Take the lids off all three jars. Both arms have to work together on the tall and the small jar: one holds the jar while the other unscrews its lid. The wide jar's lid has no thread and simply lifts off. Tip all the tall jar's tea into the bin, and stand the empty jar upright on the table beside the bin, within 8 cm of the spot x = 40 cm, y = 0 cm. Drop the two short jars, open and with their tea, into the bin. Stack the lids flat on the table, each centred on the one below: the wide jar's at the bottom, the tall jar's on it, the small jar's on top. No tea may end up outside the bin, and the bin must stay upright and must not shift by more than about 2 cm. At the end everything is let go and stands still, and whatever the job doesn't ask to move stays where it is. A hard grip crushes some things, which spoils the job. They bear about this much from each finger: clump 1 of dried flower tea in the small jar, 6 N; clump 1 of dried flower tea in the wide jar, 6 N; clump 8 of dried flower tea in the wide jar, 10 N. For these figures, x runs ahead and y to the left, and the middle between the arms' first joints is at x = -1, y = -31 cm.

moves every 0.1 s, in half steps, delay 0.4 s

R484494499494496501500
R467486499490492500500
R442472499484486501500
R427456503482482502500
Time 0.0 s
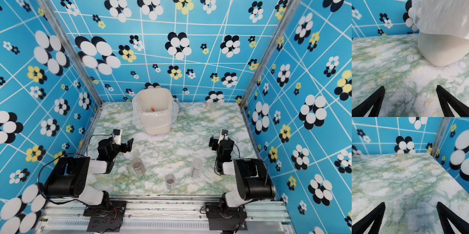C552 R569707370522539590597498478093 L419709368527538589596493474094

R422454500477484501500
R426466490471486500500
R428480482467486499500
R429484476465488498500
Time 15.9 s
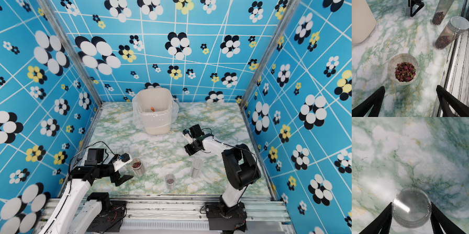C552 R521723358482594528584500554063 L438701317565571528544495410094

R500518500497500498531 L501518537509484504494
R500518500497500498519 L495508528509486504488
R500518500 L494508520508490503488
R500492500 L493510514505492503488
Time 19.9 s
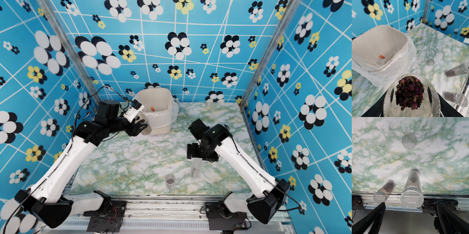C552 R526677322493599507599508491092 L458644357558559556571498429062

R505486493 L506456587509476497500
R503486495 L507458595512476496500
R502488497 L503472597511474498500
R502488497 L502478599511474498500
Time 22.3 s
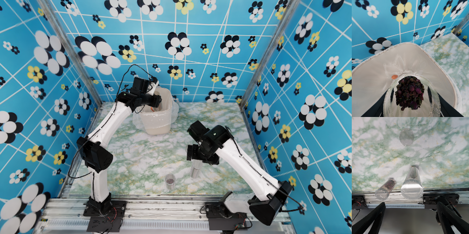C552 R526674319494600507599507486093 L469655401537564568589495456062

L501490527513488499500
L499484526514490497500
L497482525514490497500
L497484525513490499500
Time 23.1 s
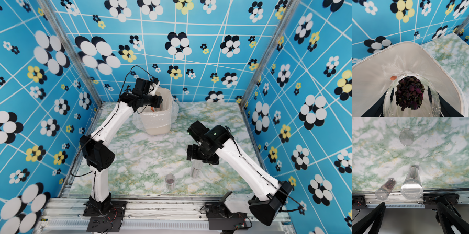C552 R526674319494600507599507486093 L470657403536564568590495457062

L497488522511490498500
L496490519510492500500
L499492516507492500500
L499494516507492500500
L499494516507494500500
L499494516507494500500
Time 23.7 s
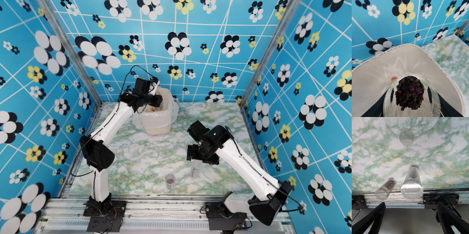C552 R526674319494600507599507486093 L470657404535563569591496458062

L499494516507494500500
L499494516507494500500
L499492516508494498500
L499494516507494500500
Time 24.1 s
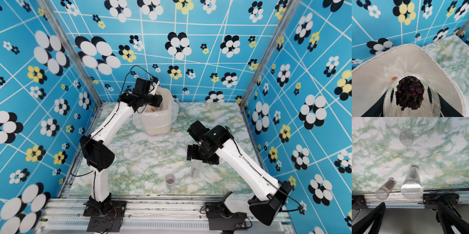C552 R526674319494600507599507486093 L470657404535563570591496458062

L500494514506494499500
L499498512506496499500
L499498512506496499500
L499498512506496499500
L500498510
L499500509
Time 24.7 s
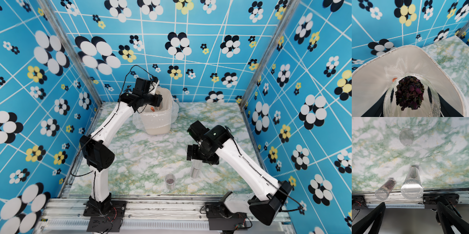C552 R526674319494600507599507486093 L470656404534562571591497459062

L499500509
R498514499495500497500 L499500509503496499531
R498528499490500493500 L499498509503496499531
R498548499485500487500 L499498509503496499520
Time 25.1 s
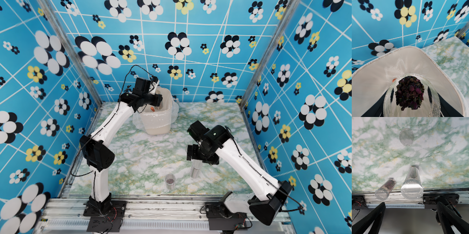C552 R526674319494600507599507486093 L470656405534561571591497459062

R499564497480500484500 L499498509
R501564496484500489500 L496476499
R501556498488500492500 L491454489
R501544498 L489446463501504503500
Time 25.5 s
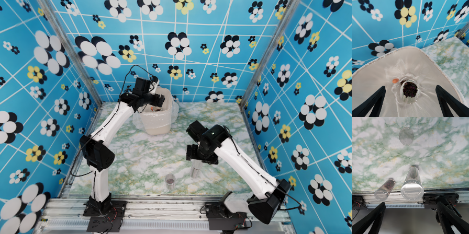C552 R525676319496600504599504486093 L470656405534561571591497459092

R500540500 L486458439497512505500
R500532500500502500494 L485492417493522510500
R500524500500502500494 L485500399496530509500
R500514500500500500488 L486504393500534507500
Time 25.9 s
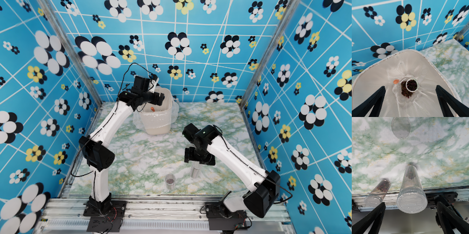C552 R525684319502600497599498486093 L470650404535559573591496459092

R501510498500500500488 L492500402507536505500
R502510497498500499488 L497498410511536502500
R503510495498500499488 L496496414512536501500
R503510495498500499488 L496496414513536499500
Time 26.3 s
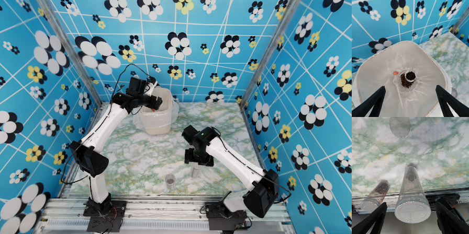C552 R525688319502600497599498486084 L466651391539565565587498450092

R503510495498500499488 L497496413513536499500
R503510495498500499488 L497502413513536499500
R503510495498500499488 L497506413513536499500
R503508495498500499488 L497514413513536499500
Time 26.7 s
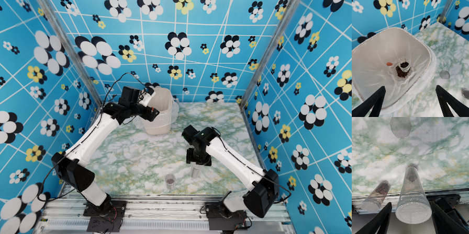C552 R525688320502600497599498486067 L465654378547565559579499438092

R503508495498500499494 L496518414511536498500
R502484497500502500494 L496522414511536498500
R501462498502502504494 L495522416509536497500
R489438502507506515504 L495524416508534498500
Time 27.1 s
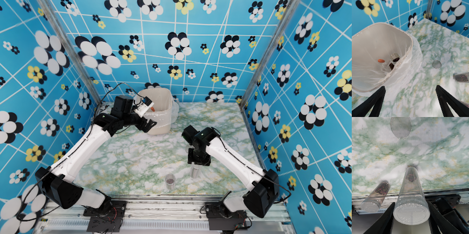C552 R525688320501600497599498486055 L463656363557564552566502425092

R474416509513510526500 L494526418508534498500
R454430514508520535500 L495530419508532498500
R438448516497526539500 L496534422508532498500
R426460519489532541500 L500528437507526497500
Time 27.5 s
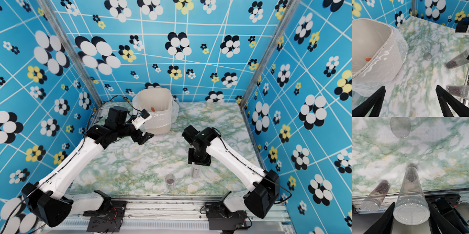C552 R525686320501600498599499486055 L462660351564563544555503417092

R417462525484534540500 L505524450507522497500
R419462526487532540500 L507520461507520497500
R427460525488528538500 L505522465507518497500
R440464520490524532500 L508522464506518499500
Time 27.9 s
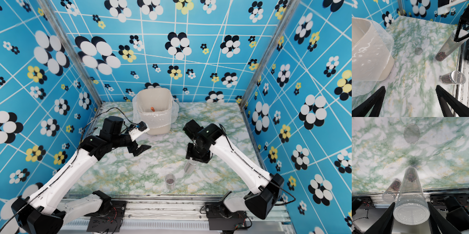C552 R518677321486599500596514476055 L460666339570562536542505409092

R446466518492520529500 L509522462506518499500
R450470516492518526500 L509524465504518498500
R453470519493516524500 L509526465505516496500
R453468519493516524500 L510528468505516496500
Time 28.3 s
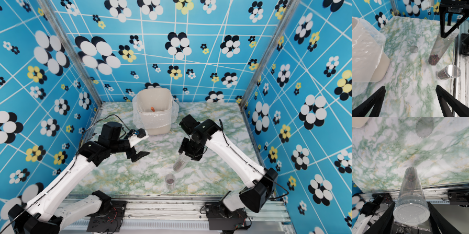C552 R509675324473596497590524464055 L460669335572561533537507407092

R451466517495514525500 L513526467507516497500
R451466517495514525500 L512524472507516497500
R453466516495514525500 L514524473507514497500
R461470514498510520500 L509516480504512498500
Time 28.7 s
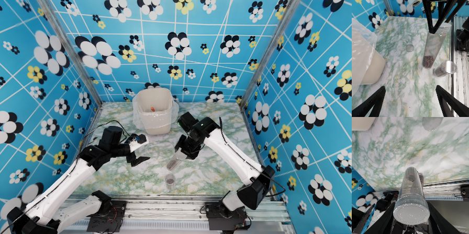C552 R503672326464593495583529453055 L461673330574561529530508405092

R462470513498508520500 L506508487504508498500
R462470513499506519500 L503502492504506498500
R461470514499506519500 L503502492502506497500
R466472513499504516500 L501504491
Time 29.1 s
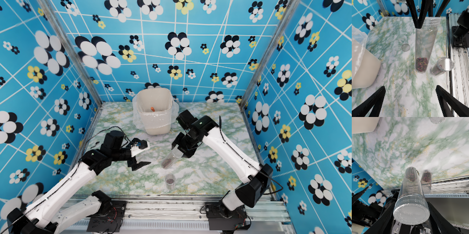C552 R499671327457590495577533446055 L463677327575560526525509404092

R468472512499504516500 L501504491
R468472512499506519500 L501506491
R468472512499506519500 L501506491
R470472511500504517500 L501506491
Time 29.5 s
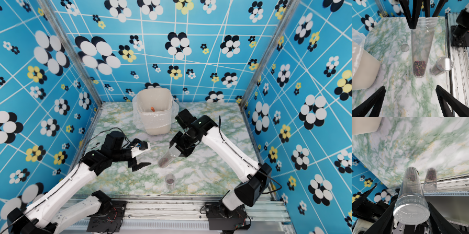C552 R496670328454589495575535443055 L463677327576560526525510404092

R474476509500502514500 L501506491
R478478507501500513500 L501506491
R480478508502498511500 L500504493
R483478507505498511500 L499502494
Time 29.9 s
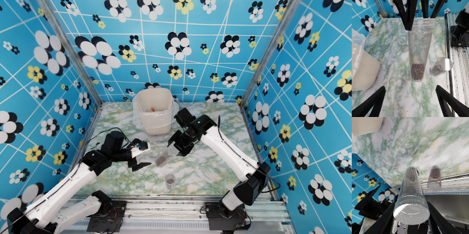C552 R494669329451587495571537440055 L463677327576560526524510404092

R483478507505498511500 L499502494
R483478507505498511500 L500502493
R483478507503498509500 L502502494
R483478507503498509500 L500502493
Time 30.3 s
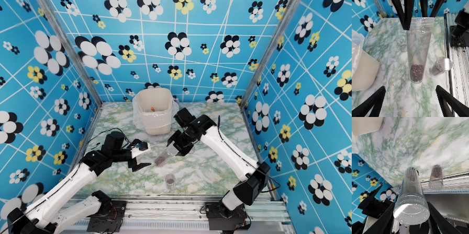C552 R493668329450586494570537439055 L463677326577559525523510403092

R484478509503498509500 L499504494
R485480507503498509500 L499504494
R487480505503498509500 L499504494
R487480505503498509500 L501502496
R487480505503498509500 L501502496
R487480505503498509500 L501502496
R487480505503498509500 L501502496
R487482505503500509500 L501502496
R488486506503500507500 L501502496
R494492505 L499502497
R496494502
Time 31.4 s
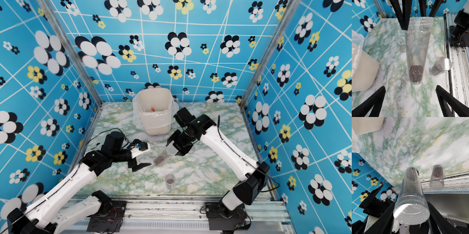C552 R493668329449586494570538439055 L463677326577559525523510403092

R496498502
hold
hold
hold
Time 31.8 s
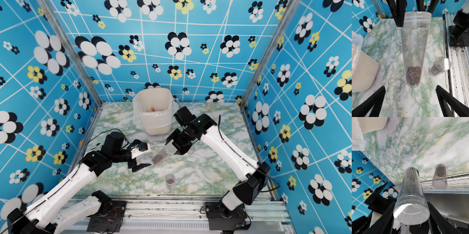C552 R492666329447585495569540440055 L464677326577559524522510403092

hold
L512510501
L524520504
L536532511501498498500
L542540520
L544542528501492498500
L546536532502490497500
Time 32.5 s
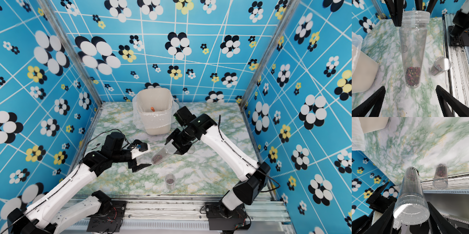C552 R491666330446584496569541440055 L464678325578559523521511403092

L542528534503490495500
L540522533503490495500
L527510528505490496494
L514502522504490498494
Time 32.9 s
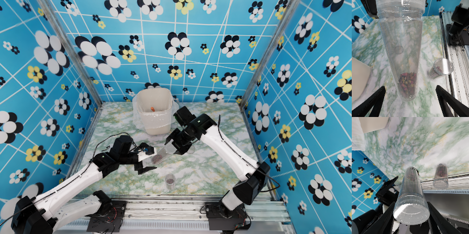C552 R491666330446584495569541440055 L472686325578559520518509402092

L505498518504490498488
L501500516500490500488
L499504512499492502488
L499504509499492502488
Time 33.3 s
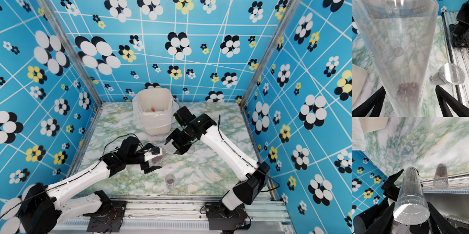C552 R491666330446584495569541440055 L477689327580557521519510402087

L499504509499492502488
L499506509499492502488
L499504509499494502488
L499504509499494502488
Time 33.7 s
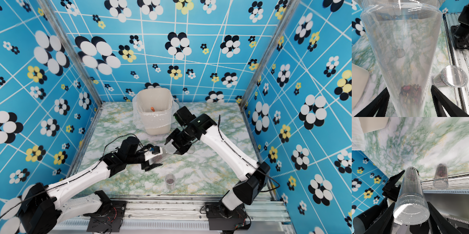C552 R491666330446584495569541440055 L477688328580556522520511403072

L500504507499494502488
L500504507499494502488
L500504507499494502494
L500504507499494502494
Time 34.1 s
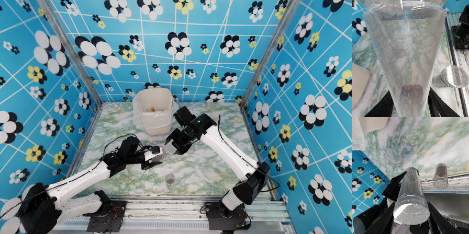C552 R491666329446584495569540440055 L477688328580556523520511403055

L500504507499494502494
L500504507499494502504
R501498503526460501500 L500504507499494502500
R502498501552420502500 L500504507
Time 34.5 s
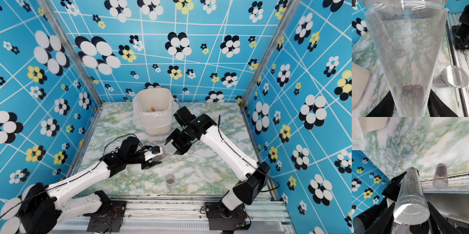C552 R491666329446584495569540440055 L477688328580556523520511403054

R502498501575386501500 L499504504
R501498498587368501500 L499504502
R502498497594358502500 L498504499
R502496497595354503500 L498504499
R503496495597352501500 L498504499
